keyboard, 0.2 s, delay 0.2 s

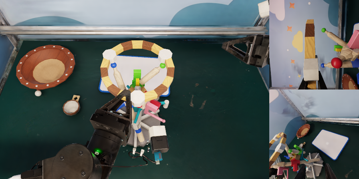R 247 357 368, -74 36 57, 67 49 56, 31. L -16 371 220, 34 -5 94, 1 100 5, 17. Camera 703, 1 84 54, 100 -1 0

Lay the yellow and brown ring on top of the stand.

L> x17
